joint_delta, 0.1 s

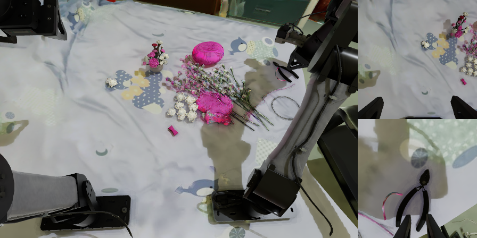R joints -32 140 124 -68 -13 -80, 446 -435 44, 21 14 -97, 74 -67 7, 23. L joints 13 77 98 -85 7 10, 272 243 305, 44 -2 -90, 1 -100 3, 92. Camera -80 -2 562, 52 -4 -85, -5 -100 2

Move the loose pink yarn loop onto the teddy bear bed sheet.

R492406495439501498499
